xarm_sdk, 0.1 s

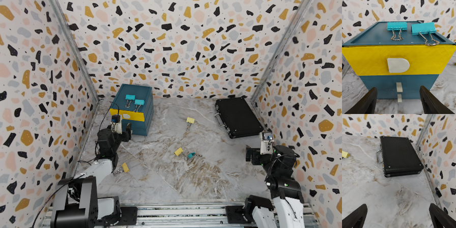R 233 -347 210, 88 -14 -46, -7 -98 16, 89. L 382 294 180, 97 -15 -20, -16 -99 0, 62. Camera -147 76 874, 66 -3 -75, -1 -100 3
right.set_servo_cartesian([233.3, -346.5, 209.9, 160.5, -60.5, 13.2])
right.set_gripper_position(850)
left.set_servo_cartesian([381.7, 294.4, 179.9, -180.0, -78.3, -9.0])
left.set_gripper_position(589)

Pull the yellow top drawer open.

right.set_servo_cartesian([233.4, -346.3, 210.1, 160.6, -60.6, 13.1])
left.set_servo_cartesian([383.8, 293.5, 188.7, -179.8, -79.8, -8.9])
left.set_gripper_position(581)
